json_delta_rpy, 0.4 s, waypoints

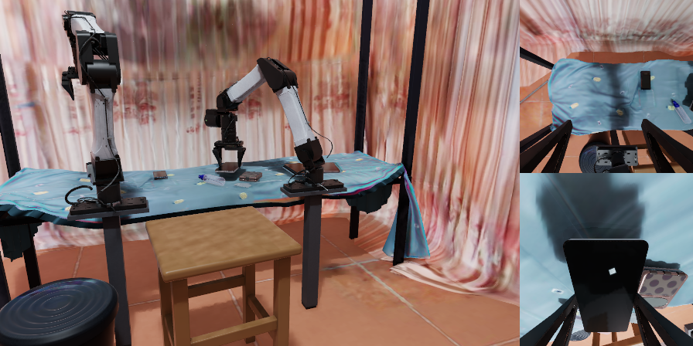R 294 -102 48, -1 -1 -100, -47 -88 1, 74. L 276 372 316, 49 2 -87, 1 -100 -2, 95. Camera -1072 228 367, 92 -31 -25, -32 -95 0

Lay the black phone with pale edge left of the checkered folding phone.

{"right": {"position": {"x": 1.2, "y": 0.0, "z": -2.1}, "rotation": {"roll": -0.1, "pitch": 0.1, "yaw": 0.0}, "grip": 0.58}}
